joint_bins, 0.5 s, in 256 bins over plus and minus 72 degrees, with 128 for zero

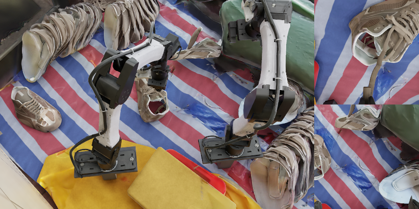R joints -12 76 98 -84 -7 -10, 272 -268 460, 48 2 -88, 0 -100 -2, 92. L joints -39 107 78 -63 1 -111, 259 15 219, 0 0 -100, 95 -32 -1, 3. Camera -424 108 1232, 52 -7 -85, -12 -99 1

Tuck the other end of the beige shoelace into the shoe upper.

128 128 128 128 128 128 255 127 135 114 148 128 127 0
